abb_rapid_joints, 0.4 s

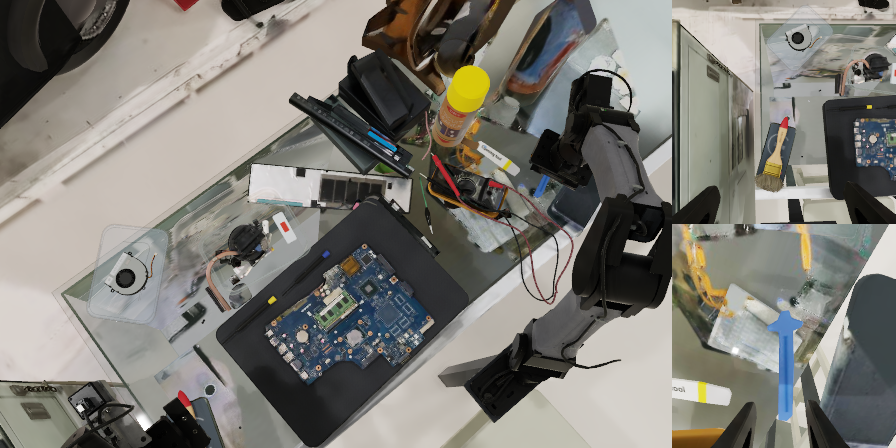R joints -49 105 71 -50 2 17, 228 -491 37, 5 -9 -100, -91 -41 -1, 38. L joints 13 76 98 -84 7 12, 274 273 298, 46 0 -89, -1 -100 0, 91. Camera 161 59 1133, 20 -16 -97, -62 -78 0
T_ROB_R: MoveAbsJ [-48.9,104.7,71.0,-50.2,1.8,16.8], vmax, fine, tool0;
T_ROB_R: g_MoveTo 37.8;
T_ROB_L: MoveAbsJ [12.7,76.4,98.2,-84.4,6.8,11.6], vmax, fine, tool0;
T_ROB_L: g_MoveTo 91.0;

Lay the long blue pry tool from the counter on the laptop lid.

T_ROB_R: MoveAbsJ [-49.2,106.3,71.7,-47.8,4.8,19.1], vmax, fine, tool0;
T_ROB_L: g_MoveTo 92.0;
